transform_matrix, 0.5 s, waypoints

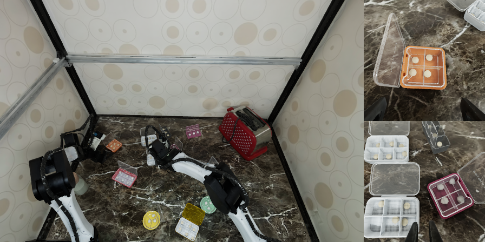R 426 82 66, 65 12 -75, 21 -98 2, 16. L 460 411 38, 60 -42 -68, -52 -85 7, 90. Camera -89 -8 900, 67 0 -74, 2 -100 1
right matrix: 0.735 0.210 0.645 0.426 0.172 -0.978 0.122 0.082 0.657 0.021 -0.754 0.066; gripper: 0.016
left matrix: 0.607 -0.521 0.600 0.460 -0.313 -0.851 -0.422 0.411 0.731 0.069 -0.679 0.038; gripper: 0.090

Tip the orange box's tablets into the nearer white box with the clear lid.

right matrix: 0.735 0.206 0.646 0.427 0.169 -0.978 0.121 0.088 0.657 0.020 -0.753 0.060
left matrix: 0.607 -0.521 0.600 0.460 -0.313 -0.851 -0.423 0.411 0.730 0.069 -0.680 0.039
